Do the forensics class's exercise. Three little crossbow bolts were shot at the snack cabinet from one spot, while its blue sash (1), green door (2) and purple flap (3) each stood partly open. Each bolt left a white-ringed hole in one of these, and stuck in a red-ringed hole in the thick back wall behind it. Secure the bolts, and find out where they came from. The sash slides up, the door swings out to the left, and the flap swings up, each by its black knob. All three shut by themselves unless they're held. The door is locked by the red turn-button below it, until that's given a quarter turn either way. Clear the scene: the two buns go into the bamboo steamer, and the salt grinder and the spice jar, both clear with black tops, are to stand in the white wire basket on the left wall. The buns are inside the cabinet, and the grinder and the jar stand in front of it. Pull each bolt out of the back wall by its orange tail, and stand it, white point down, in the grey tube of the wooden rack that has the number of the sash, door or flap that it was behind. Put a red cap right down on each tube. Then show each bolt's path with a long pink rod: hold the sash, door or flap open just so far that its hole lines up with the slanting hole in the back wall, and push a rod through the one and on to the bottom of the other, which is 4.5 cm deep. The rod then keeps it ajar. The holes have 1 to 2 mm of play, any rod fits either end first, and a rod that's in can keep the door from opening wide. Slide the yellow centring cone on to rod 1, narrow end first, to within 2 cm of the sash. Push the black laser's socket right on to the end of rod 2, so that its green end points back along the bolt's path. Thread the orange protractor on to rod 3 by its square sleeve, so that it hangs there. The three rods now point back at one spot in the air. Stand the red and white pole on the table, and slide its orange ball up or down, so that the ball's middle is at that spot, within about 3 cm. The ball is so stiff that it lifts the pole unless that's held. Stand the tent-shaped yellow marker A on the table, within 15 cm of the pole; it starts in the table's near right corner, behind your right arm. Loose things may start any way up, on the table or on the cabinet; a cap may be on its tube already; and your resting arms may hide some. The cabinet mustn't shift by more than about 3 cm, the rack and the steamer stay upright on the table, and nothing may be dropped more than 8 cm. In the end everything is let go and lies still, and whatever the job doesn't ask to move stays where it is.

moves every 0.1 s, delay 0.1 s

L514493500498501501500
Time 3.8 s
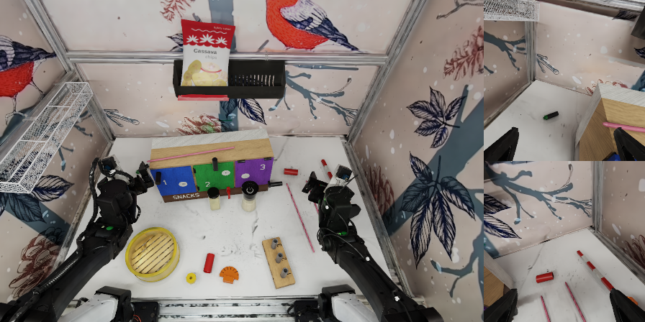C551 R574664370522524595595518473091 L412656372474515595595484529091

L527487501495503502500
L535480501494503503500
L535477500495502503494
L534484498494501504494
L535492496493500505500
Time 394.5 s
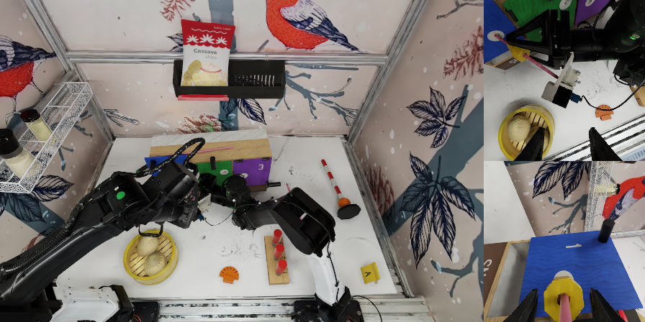C551 R456673369407498537506401509050 L466652333519587545592500461041

R503502502499503499500
R503502502499503499500
R503502502499503499500
R503502502499503499500
R503502502499503499500
R508502497499503499500
R513502493
R519500486
R521494478
R527486475502497503500
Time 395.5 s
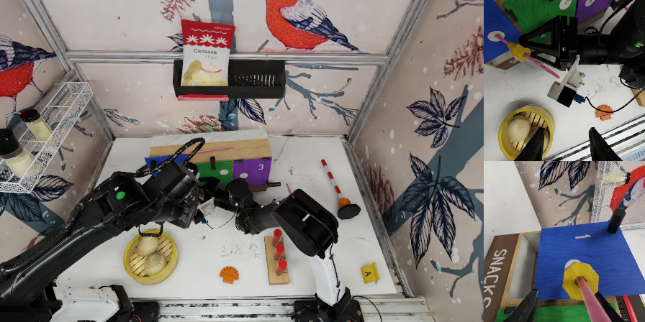C551 R462677367410504543502401513050 L466652333519587545592500461041

R530481473502497504500
R535475483498499504500
R539470493493502504500
R534472499491503504500
R535481498487503502500
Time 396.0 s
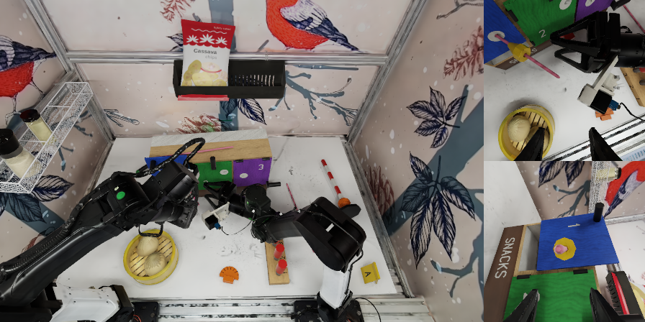C551 R475671363412504548505401516050 L466652333519587545592500461041

R536492497483504500500
R532500496482503499500
R534501496481504500494
R535504494479505500494
R529508493481503500500
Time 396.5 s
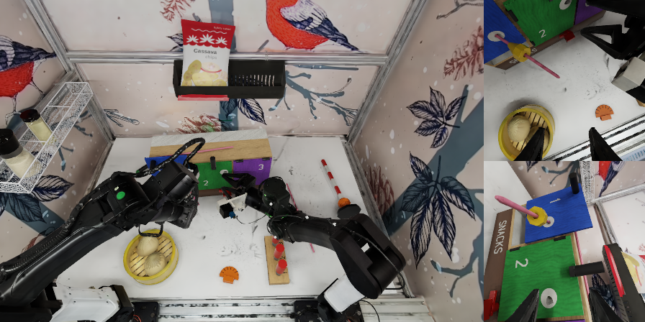C551 R490663365419510558510405530046 L466652333519587545592500461041

R531508491480504501500 L498502503502495495500
R534510490479505501500 L497505506504490490500
R527512490482504501500 L497504506504490490500
R529511489481505502500 L497500509506487486500
R531514487479506503500 L498498513508484483500
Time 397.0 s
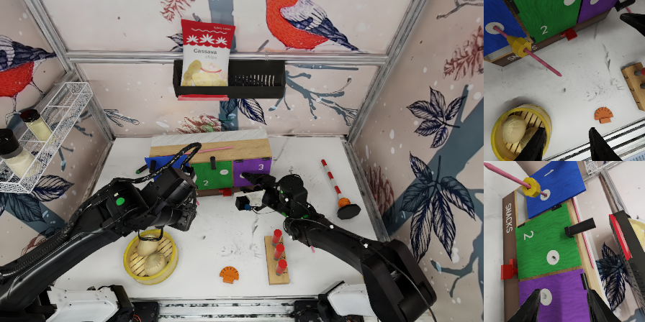C551 R504663365427521565516412545045 L465655333520586547594496466041

R524514488482504502500 L498499511506487486500
R526513487482506504494 L499498512507486484500
R527515485480507505494 L500498515508485482500
R534518483477510506495 L497502515508482480500
R537516482477511506500 L497500516508481478500
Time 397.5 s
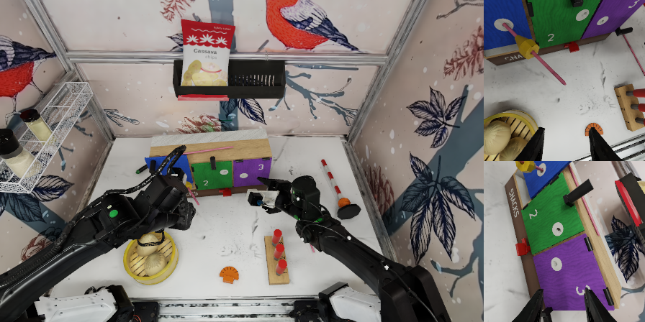C551 R517665363437532571526423558039 L464658335525579555597483481041

R534519480477512507500 L499498517509481476500
R532523479476512508500 L499498518510482475500
R530525478476513508500 L499498518510482475500
R529525477476513509500 L499496519510482474500
R528525477477514509495 L499494519510483474505
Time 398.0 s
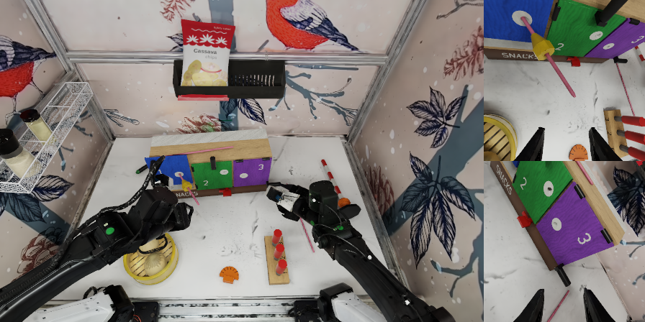C551 R534669359452545575545439565038 L461663339530569566592461499042

R527525476477514510495 L498494519509483473505
R525526476477514510500 L498494518509484473500
R524526475478515511500 L498494517510484473500
R521526475479515511500 L498494517510485473500
R520525475480515511500 L497493516510485472500
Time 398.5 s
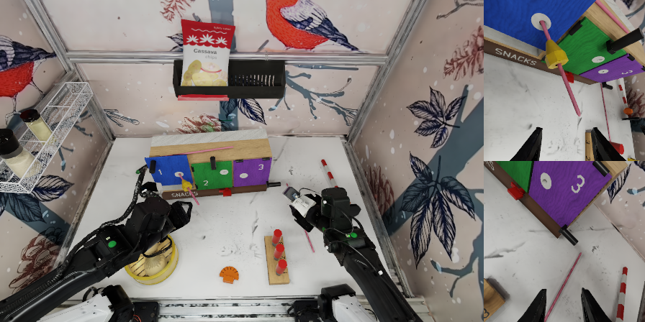C551 R548676353467559574566458563033 L460667343532556577577438512046

R518527475480516511500 L495492517510485471500
R517528475480516511500 L495491516511486471500
R515529475480517512500 L494490514511487471500
R515529475481517512500 L494489513511488471500
R513530475482517511500 L493488512512488470500
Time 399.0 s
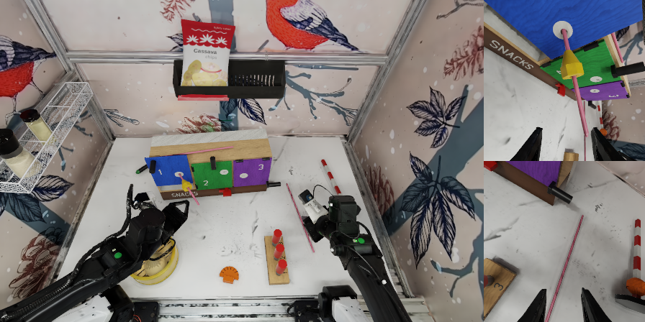C551 R559684345481572566583476550033 L458672347532541585555418519046

R512530475482517511500 L491488511512488470500
R510532476482518511500 L490488509512489469500
R509533478483518511500 L489485509512490470500
R503525483488512510500 L493483507511493476500
R498524491492507508500 L498482512509495482500
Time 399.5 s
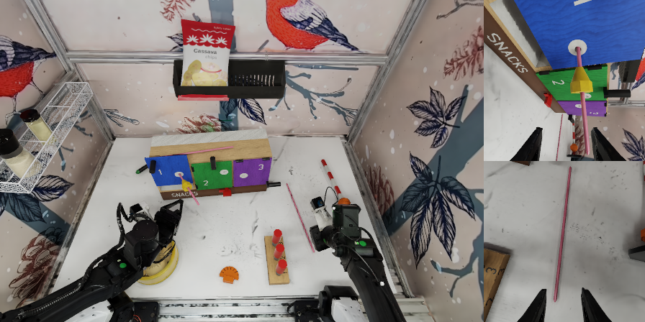C551 R567695337492583555595490529033 L454675349529525592526405517046

R494522498495503507500 L501483515508497487500
R493522502497502507500 L501489517506498490500
R492517506499501507500 L502489514506499491500
R492511508501500506500 L504486511506500492500
R491508509502499506500 L504484508506501492500
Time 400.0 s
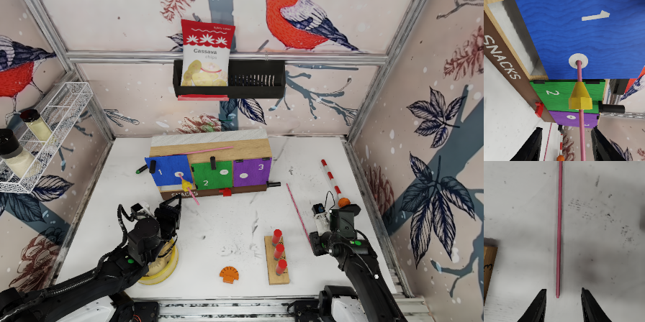C551 R569704335494588548597495522033 L453676355526520595515402516046

R491508508502499506500 L504486508506501493500
R491508507502499506500 L504487508505501494500
R491508506502498506500 L505488508505502494500
R491507506502498506500 L504487508505502495500
R490504505502498506500 L504486506505502495500
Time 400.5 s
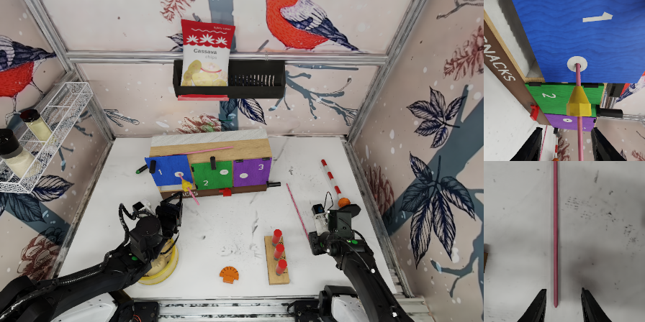C551 R569708336495588548598495520033 L453676357525517595512402515046

R490501505502497506500 L505485504505502495500
R490500504502497506500 L505485503505502496500
R490501503501497506500 L504486503504502496500
R490500502501497506500 L504487502504502497500
R490501502501497506500 L504487502504502497500
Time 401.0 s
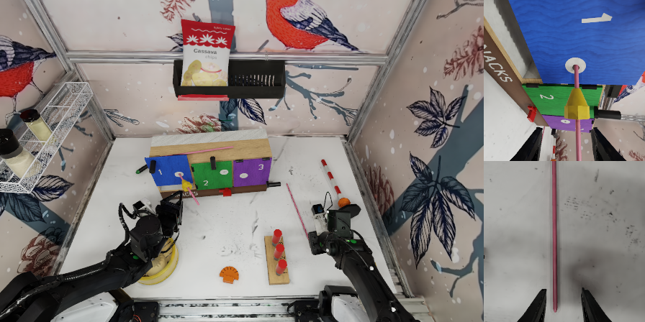C551 R569708337495588548598495520033 L454675358526516595510401513046

R491500501501497505500 L503488502503501497500
R491501501500497505500 L502490502502501498500
R493500500500498504500 L501494502
R496500500 L500497501
R498499500
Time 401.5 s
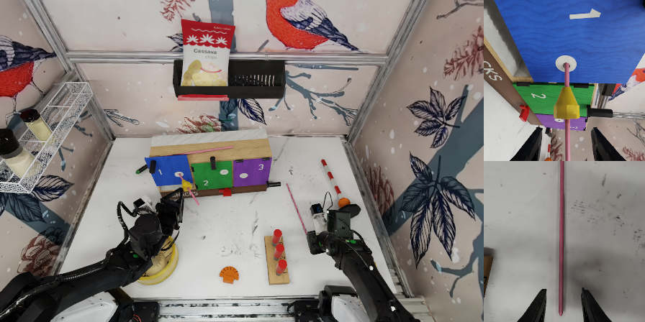C551 R567708337490587549598499522033 L455673359527513595508401511046

hold
hold
hold
hold
hold
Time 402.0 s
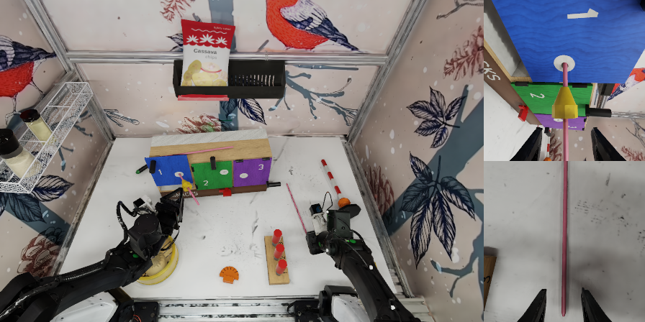C551 R566709337489587548597500522033 L455672359528512595508401510046

L500502499
L500502500
L502503506
L504504513
L506505519
L507503520
L508499520502501498500
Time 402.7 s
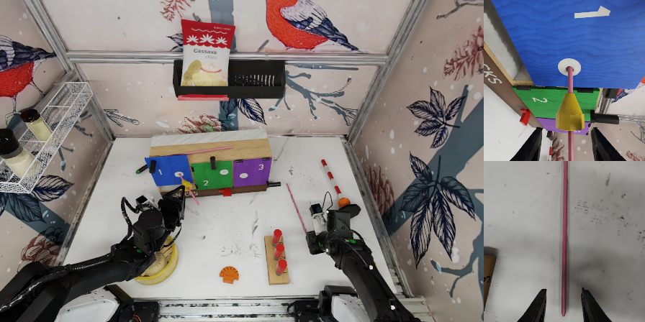C551 R566709337489587548597500522033 L455674363527515595509401513046

L508497520503501498500
L506496514503501498500
L504496507503501498500
L502496502503501499500
L501498501
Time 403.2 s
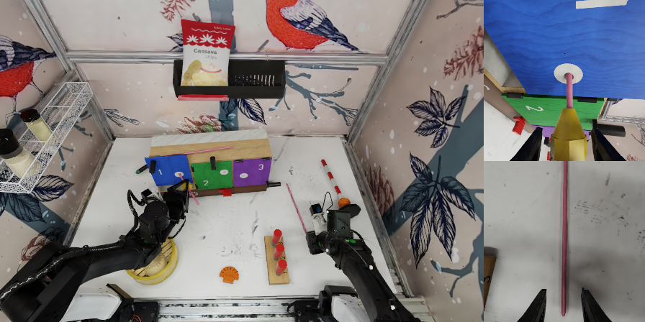C551 R566709337489587548597500522033 L458674368527513595508401512046

hold
L501501500500500500460
L501502500500500500460
L500501500500500500469
L500501500500500500469
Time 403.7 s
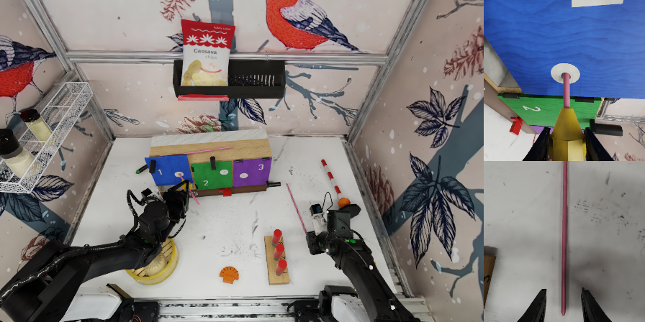C551 R567709337489587548597500522033 L458674369527512595507401511032

L500500499500500500469
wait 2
L498501503
L495501506
L496501506
L496500507
L496500508
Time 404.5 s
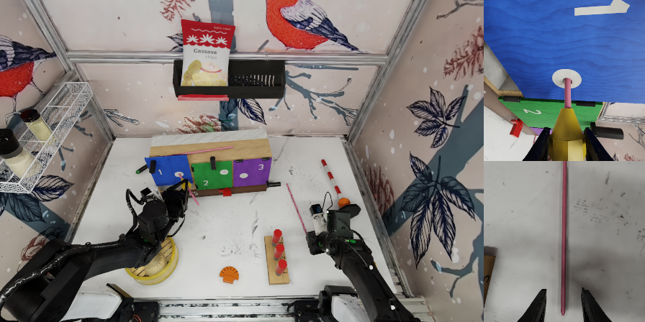C551 R567709337489587548598500522033 L457674370528512595507401511032

L495499509
L496500509
L496500508
L496500508
L497499506
